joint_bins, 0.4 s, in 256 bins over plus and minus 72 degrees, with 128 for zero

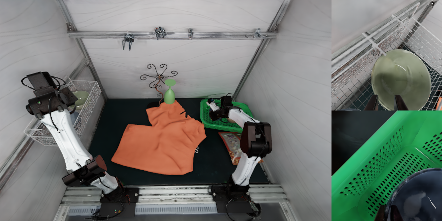R joints -2 111 81 -26 -14 -29, 489 -284 105, 55 21 -81, 48 -87 10, 7. L joints 33 91 128 -74 1 -14, 315 515 435, 68 43 -60, 65 -73 21, 21. Camera -130 64 877, 65 -2 -76, -1 -100 1

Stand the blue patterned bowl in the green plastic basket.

128 128 128 128 128 128 0 128 128 128 128 128 128 61
